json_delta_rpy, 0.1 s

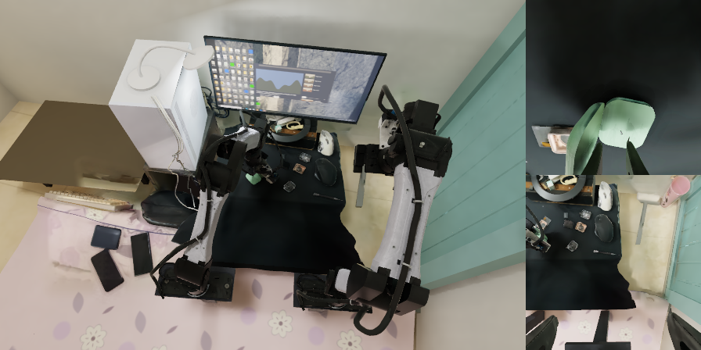R 274 -249 425, 45 0 -89, -1 -100 0, 92. L 442 75 42, 2 -1 -100, -82 57 -2, 17. Camera -131 8 1062, 48 3 -88, 7 -100 1

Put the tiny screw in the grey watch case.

{"left": {"position": {"x": -2.6, "y": 2.2, "z": -6.3}, "rotation": {"roll": 0.3, "pitch": 0.9, "yaw": 0.0}}}
